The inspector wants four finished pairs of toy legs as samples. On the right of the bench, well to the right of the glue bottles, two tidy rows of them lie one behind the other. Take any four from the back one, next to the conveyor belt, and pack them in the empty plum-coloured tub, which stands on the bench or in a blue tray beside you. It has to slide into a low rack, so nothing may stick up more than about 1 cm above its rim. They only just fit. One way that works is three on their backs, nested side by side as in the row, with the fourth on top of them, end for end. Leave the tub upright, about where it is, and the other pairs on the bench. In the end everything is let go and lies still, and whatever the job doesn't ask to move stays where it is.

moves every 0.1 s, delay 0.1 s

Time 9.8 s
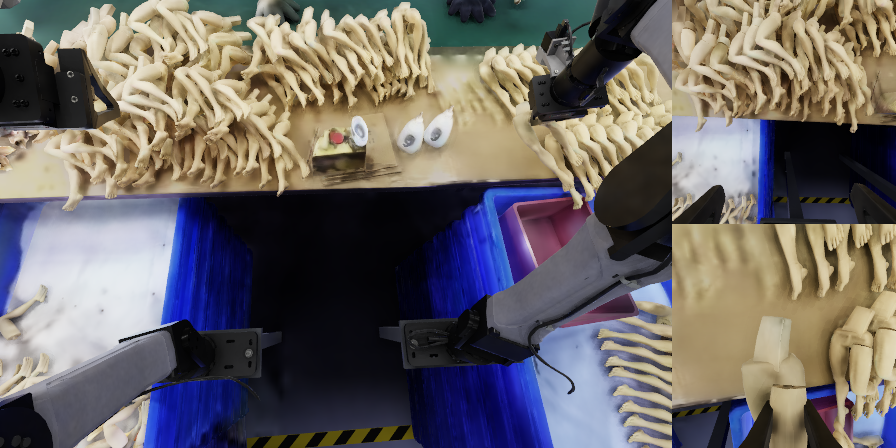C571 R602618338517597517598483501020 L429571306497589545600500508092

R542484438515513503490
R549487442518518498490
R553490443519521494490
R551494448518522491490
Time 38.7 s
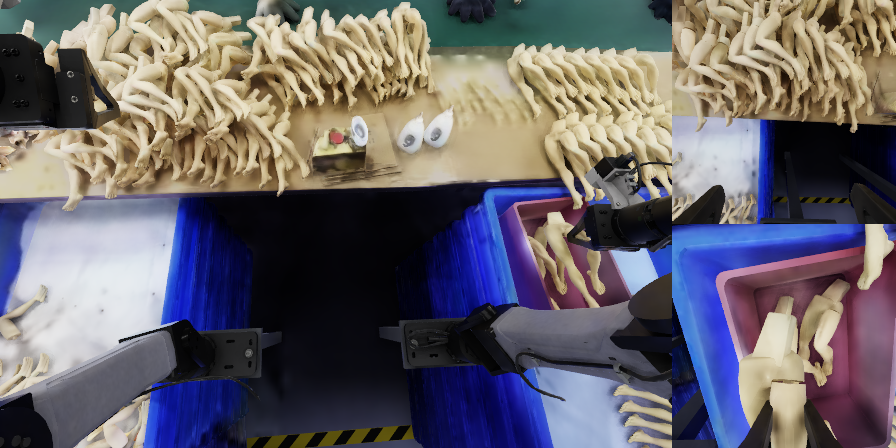C571 R612629287499599512600501497020 L429571306496589545600500508092

R505485507507497493490
R505485507507497493490
R505485506507498493490
R504487505506498494490
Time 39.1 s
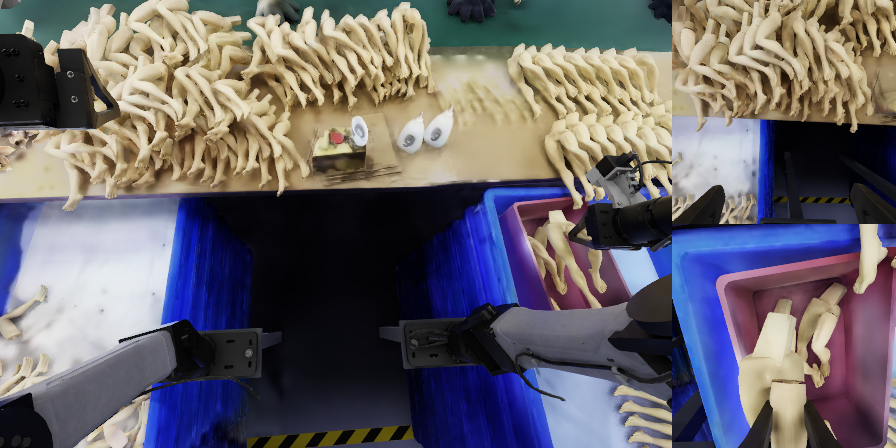C571 R613628288501599514600500498020 L429571306496589545600500508092

R503492504504499496490
R501498502
hold
hold
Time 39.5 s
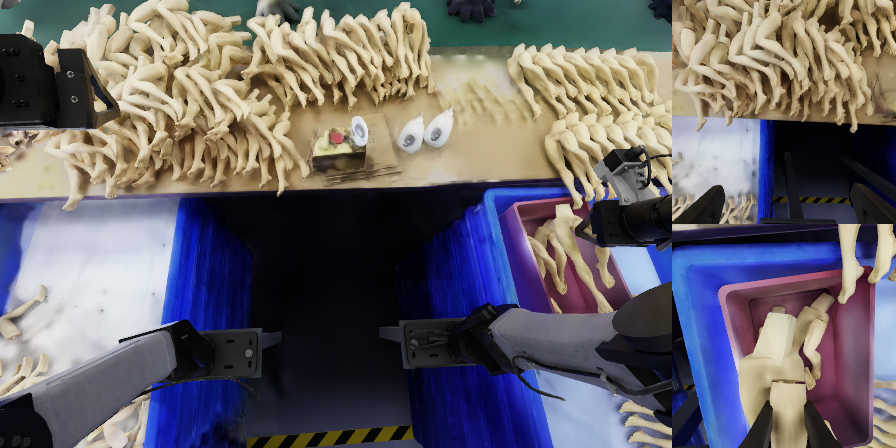C571 R613626289504598518600496499020 L429571306496589545600500508092

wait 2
R502502502
R503504504501502501490
R505514505501503502490
R507524506501503503490
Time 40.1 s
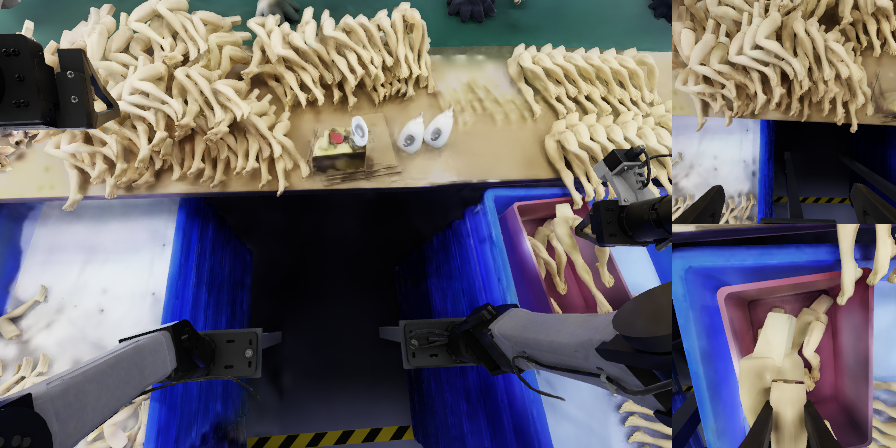C571 R614626290506598520600495499020 L429571306496589545600500508092

R506536505500503504490
R504542503500503503490
R501542501500503502490
R499539500500503501490
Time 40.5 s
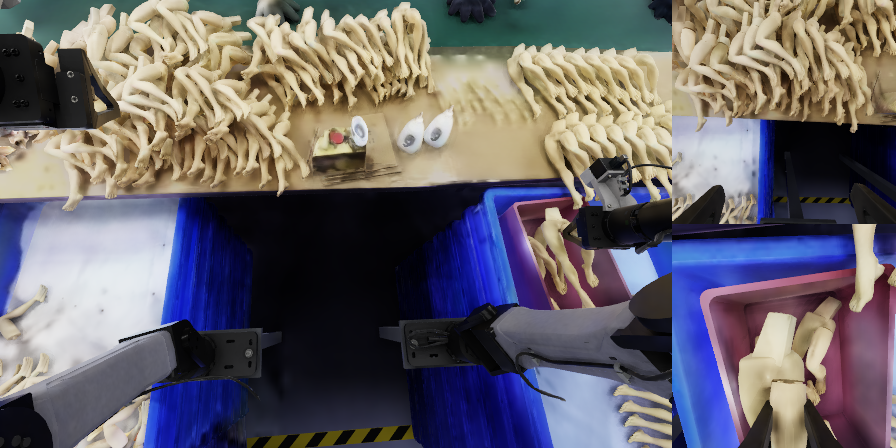C571 R614635290503598519600498499020 L429571306496589545600500508092

R498534499500503501490
R496530498499503502490
R496521497499503503490
R497516497498503503490
